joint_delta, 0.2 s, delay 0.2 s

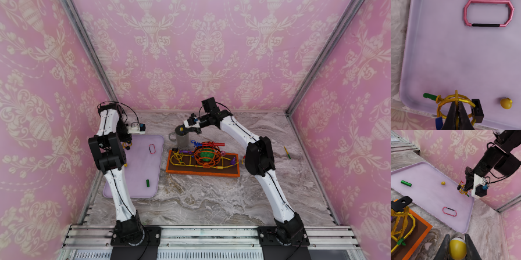R joints 31 146 136 -33 -64 -72, 438 128 193, -18 94 -30, 82 31 49, 19. L joints 17 137 125 -78 5 88, 447 428 76, 1 -7 -100, -94 -33 1, 4. Camera -120 58 882, 63 0 -78, 0 -100 0

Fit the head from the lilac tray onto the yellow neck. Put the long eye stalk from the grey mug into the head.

R512410445561526584481 L500475491501500495496
